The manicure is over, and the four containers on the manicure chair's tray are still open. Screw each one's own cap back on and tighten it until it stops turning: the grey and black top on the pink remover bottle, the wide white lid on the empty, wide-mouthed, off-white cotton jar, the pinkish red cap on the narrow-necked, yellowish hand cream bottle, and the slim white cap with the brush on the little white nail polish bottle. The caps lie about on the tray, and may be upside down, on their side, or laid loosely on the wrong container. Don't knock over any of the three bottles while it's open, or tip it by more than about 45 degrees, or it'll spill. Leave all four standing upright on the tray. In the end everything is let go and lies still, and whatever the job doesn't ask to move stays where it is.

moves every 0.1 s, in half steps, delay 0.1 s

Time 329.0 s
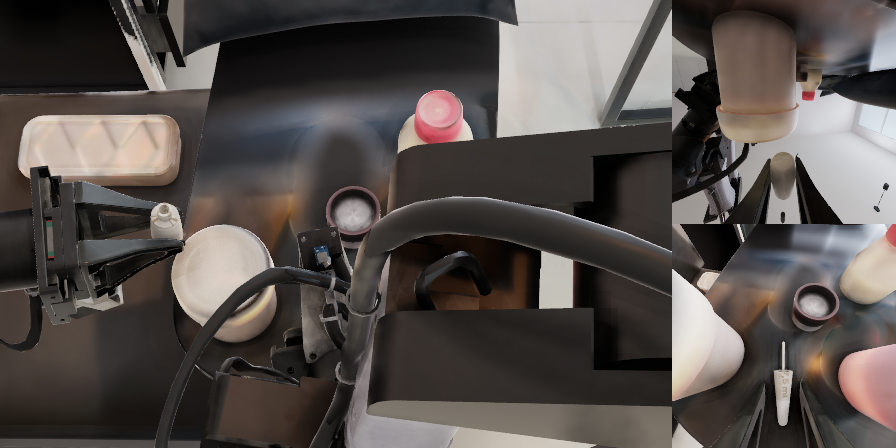C566 R489680308488572569598498519032 L461651317596517521479502598022

R500498500500500500494
R500498500500500500494
R500498500502500501494
R500500500500500500494
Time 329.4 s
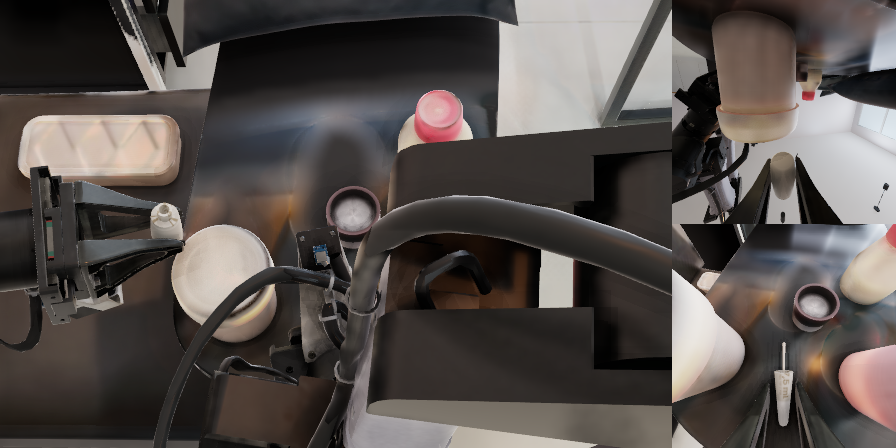C566 R489680308488572569598498519023 L461651317596517521479502598022

R500500500500500500494
R500500500500500500494
R500500500500500500494
R500498500500500500494
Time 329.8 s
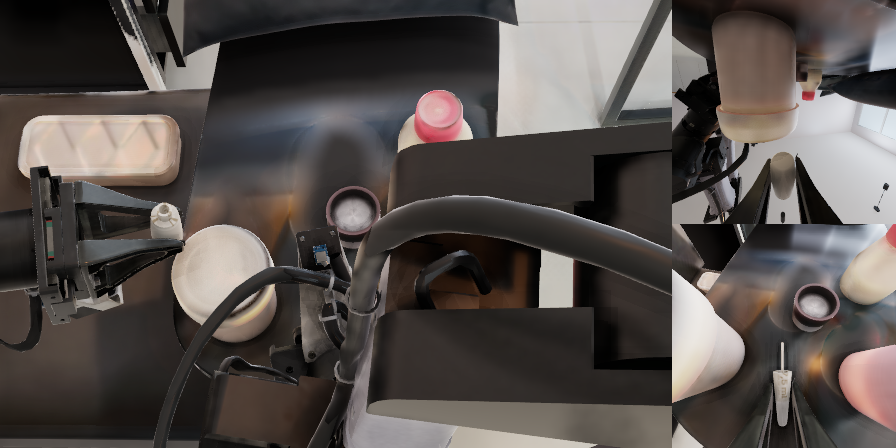C566 R489680308488572569598498519017 L461651317596517521479502598022

R500500500500500500495
R500498500502500501507
R499478494501498503500
R496456488501496506500
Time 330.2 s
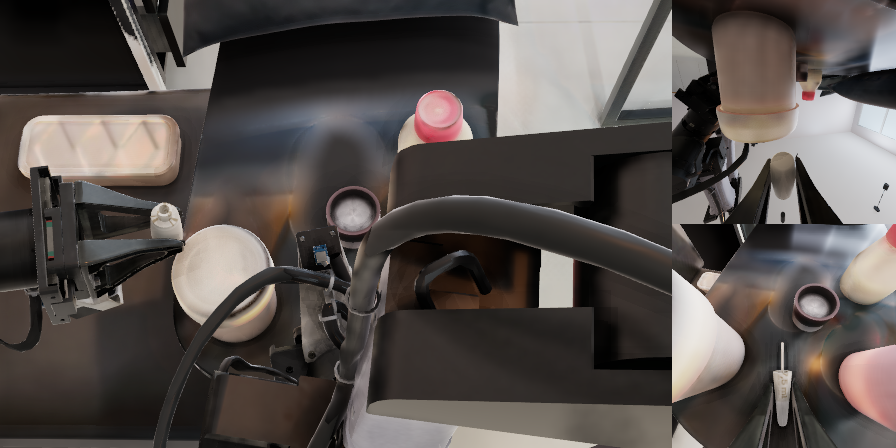C566 R489680308488572569598497519017 L461651317596517521479502598022

R487424480499492509500
R482406469497488512500
R466388475471498512500
R448376485445510512500
